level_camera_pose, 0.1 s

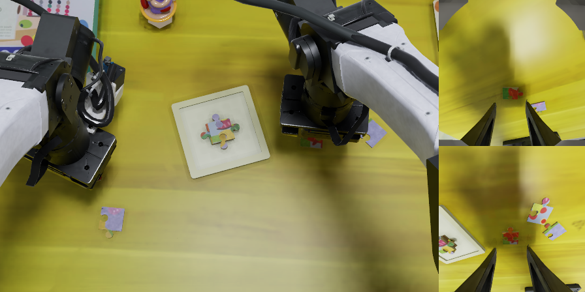R 111 818 283, 1 100 -2, 99 -1 -12, 45. L -189 817 238, 0 100 -2, 90 -1 -44, 45. Camera 853, -1 95 31, 100 2 0
R528704321501600498599499488045 L453704310500600498590499456045

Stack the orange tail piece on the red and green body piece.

R527706321501600498599499488046 L453704310500600498590499456046
